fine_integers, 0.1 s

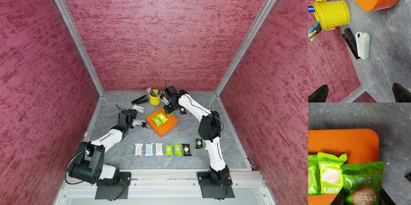R 433 -46 116, 21 16 -96, 62 -78 1, 40. L 383 215 127, 82 -15 -55, -50 27 -82, 91. Camera -131 74 893, 64 -1 -77, -1 -100 1
43261,-4629,11625,-28653,-10000,-3944,3983,38291,21542,12656,-13153,18854,-8804,9118

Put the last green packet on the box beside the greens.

42997,-4196,8390,-28590,-10230,-3363,3816,38285,21530,12640,-13140,18871,-8794,9180
